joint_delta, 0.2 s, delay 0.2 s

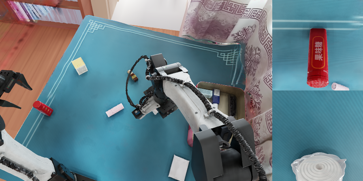R joints 34 127 99 -61 0 -108, 353 8 31, 1 1 -100, 62 79 1, 74. L joints 55 113 97 -92 13 -34, 203 455 132, 1 -37 -93, 100 2 1, 67. Camera 94 18 699, 40 13 -91, 30 -95 0

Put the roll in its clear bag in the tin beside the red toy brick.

R498501501497497503460 L500500500500500500501
